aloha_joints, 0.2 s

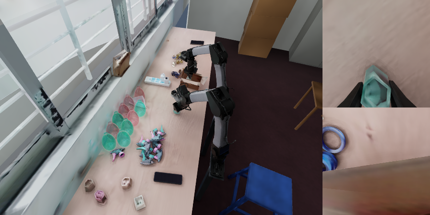R joints -37 113 85 -63 7 65, 276 -461 65, -10 -7 -99, -97 22 8, 3. L joints -46 106 65 -16 0 -5, 313 -85 55, 37 -37 -85, -67 -74 3, 40. Camera 195 756 949, 19 -66 -73, -96 -27 0
[-0.801, 1.854, 1.130, -0.287, -0.002, -0.081, 0.44, -0.653, 1.965, 1.481, -1.103, 0.128, 1.132, 0.03]

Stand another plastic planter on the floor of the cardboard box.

[-0.797, 1.891, 1.135, -0.276, -0.015, -0.079, 0.24, -0.641, 1.986, 1.506, -1.071, 0.103, 1.135, 0.00]
